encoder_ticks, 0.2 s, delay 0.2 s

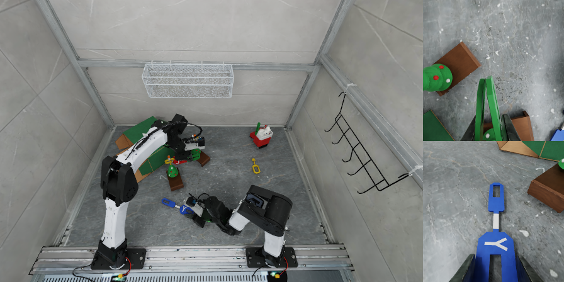R joints 58 105 22 54 -9 -5, 185 40 19, 32 82 -47, 93 -37 -1, 43. L joints -27 123 116 -69 19 52, 395 40 140, 5 -40 -91, -99 -15 1, 25. Camera -124 -42 876, 65 -2 -76, -1 -100 2
2702,3239,2302,2661,1940,1990,43,1739,3446,3370,1264,2267,2637,25

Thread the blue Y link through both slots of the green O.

2771,3055,2303,2503,2133,2091,0,1739,3446,3370,1264,2267,2637,13
